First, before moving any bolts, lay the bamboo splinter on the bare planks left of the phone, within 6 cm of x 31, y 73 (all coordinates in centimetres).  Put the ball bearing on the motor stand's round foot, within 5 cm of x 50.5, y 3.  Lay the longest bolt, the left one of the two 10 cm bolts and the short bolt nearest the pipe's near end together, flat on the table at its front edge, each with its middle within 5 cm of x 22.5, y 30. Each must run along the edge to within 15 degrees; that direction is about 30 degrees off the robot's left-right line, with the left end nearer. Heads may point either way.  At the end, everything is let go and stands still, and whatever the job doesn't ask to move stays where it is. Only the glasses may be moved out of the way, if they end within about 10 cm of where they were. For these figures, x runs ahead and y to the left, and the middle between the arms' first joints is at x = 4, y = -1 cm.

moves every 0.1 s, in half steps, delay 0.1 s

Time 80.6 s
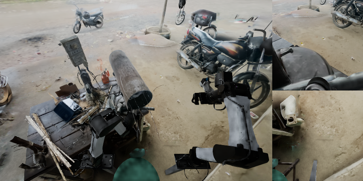C549 R595640350497590544600502503095 L499693377528521594596502471029

L517506556492488499500
L511514555487492501500
L498520551482496502500
L493522547482498502500
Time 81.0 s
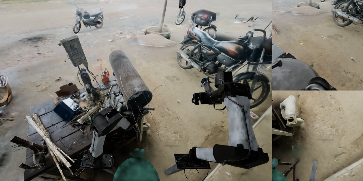C549 R595640350497590544600502503095 L503693385528527592596502471029

L494522532484498503500
L498516523489498500500
L499510515
L496504511500494496500
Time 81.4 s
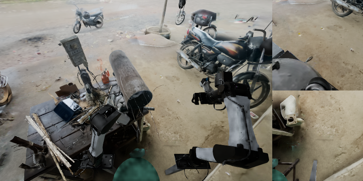C549 R595640350497590544600502503095 L503696388529536589595502468029

L494498511504492495500
L493494512507492494500
L493490512508490495500
L492488514509490493500
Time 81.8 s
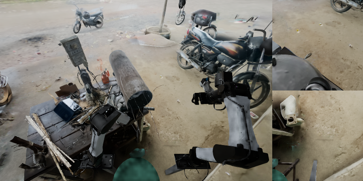C549 R595640350497590544600502503095 L504698388530538587594502467029

L493484512509490493500
L495480513509492493500
L496478509508494495500
L499486508506496496500
